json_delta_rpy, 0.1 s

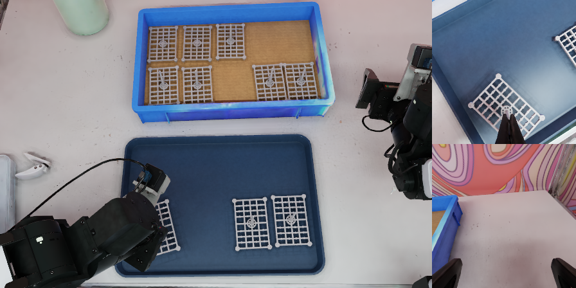R 418 -313 103, 95 -11 -30, -12 -99 -3, 96. L 142 132 71, 42 -28 -86, -51 -86 4, 4. Camera -2 1 725, 41 3 -91, 1 -100 -3

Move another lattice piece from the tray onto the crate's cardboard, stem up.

{"left": {"position": {"x": 12.6, "y": -6.7, "z": 9.1}, "rotation": {"roll": -0.2, "pitch": 0.0, "yaw": -0.7}, "grip": 0.00}}
